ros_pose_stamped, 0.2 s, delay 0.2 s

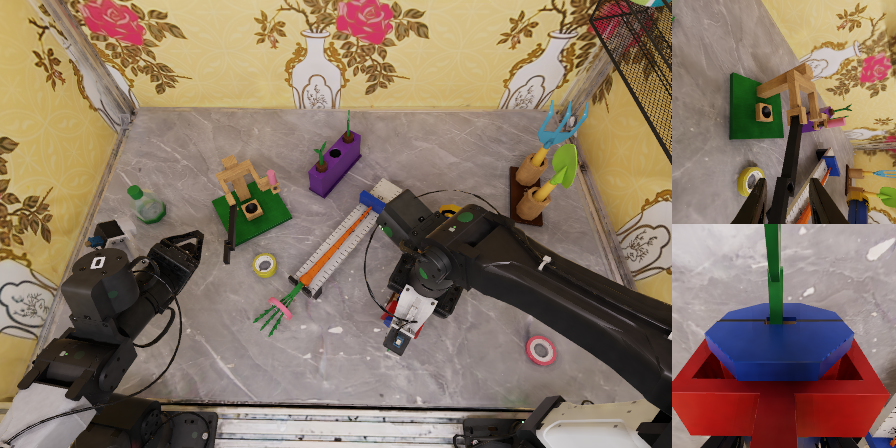R 220 -128 107, 9 2 -100, 49 87 6, 48. L 282 249 167, 88 -21 -44, 25 -58 78, 30. Camera 10 -9 726, 49 3 -87, 2 -100 -2
right_pose: {position: {x: 0.2200, y: -0.1284, z: 0.1074}, orientation: {x: 0.253, y: 0.966, z: 0.023, w: 0.040}}
right_gripper: {position: 0.0481}
left_pose: {position: {x: 0.2823, y: 0.2486, z: 0.1668}, orientation: {x: 0.779, y: 0.333, z: 0.427, w: 0.316}}
left_gripper: {position: 0.0298}

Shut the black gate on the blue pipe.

right_pose: {position: {x: 0.2287, y: -0.1024, z: 0.1786}, orientation: {x: 0.334, y: 0.929, z: 0.150, w: 0.051}}
right_gripper: {position: 0.0053}
left_pose: {position: {x: 0.2821, y: 0.2486, z: 0.1666}, orientation: {x: 0.779, y: 0.333, z: 0.427, w: 0.316}}
left_gripper: {position: 0.0300}
